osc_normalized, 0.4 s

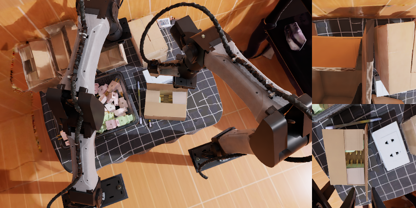R 248 -146 140, 9 23 -97, 92 -39 -1, 26. L 451 -10 154, 25 -12 -96, -6 -99 11, 3. Camera -9 12 808, 30 -10 -95, -33 -95 0

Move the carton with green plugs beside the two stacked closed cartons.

[0.027, -0.006, -0.041, -0.003, -0.002, 0.006, 0.42, -0.063, -0.008, 0.025, 0.014, -0.015, -0.041, 0.97]
